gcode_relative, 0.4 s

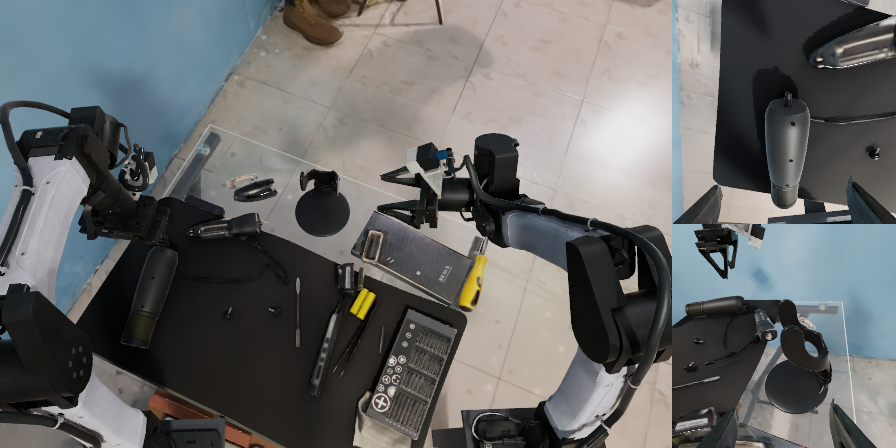R 401 -81 132, 19 96 -21, 97 -21 -10, 59. L 335 337 135, -3 0 -100, -18 -98 0, 79. Camera 19 8 862, 41 0 -91, -3 -100 -1

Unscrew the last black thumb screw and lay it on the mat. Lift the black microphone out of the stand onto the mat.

T1 G91 G1 X-2.5 Y-7.8 Z7.1 A-1.3 B0.1 C-0.9 S60.1
T2 G91 G1 X0.6 Y0.8 Z12.9 A-0.5 B-2.4 C0.0 S79.8
